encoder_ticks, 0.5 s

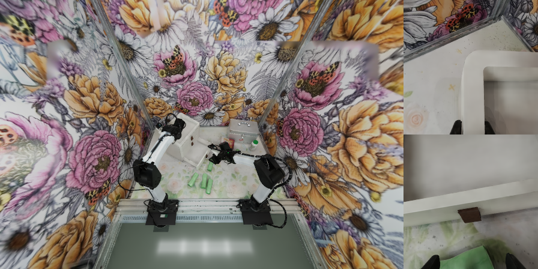R joints 31 100 53 -4 -21 -10, 332 -38 68, 32 60 -73, 78 -61 -16, 61. L joints -17 98 97 -68 -44 -70, 390 306 262, 45 59 -68, 85 -52 11, 17. Camera -128 55 901, 65 -1 -76, -1 -100 1
2397,3189,2650,2003,1809,1935,61,1851,3161,3147,1270,1544,1252,17

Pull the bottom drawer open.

2520,3214,2946,1461,2061,2506,62,1850,3161,3147,1262,1543,1240,3
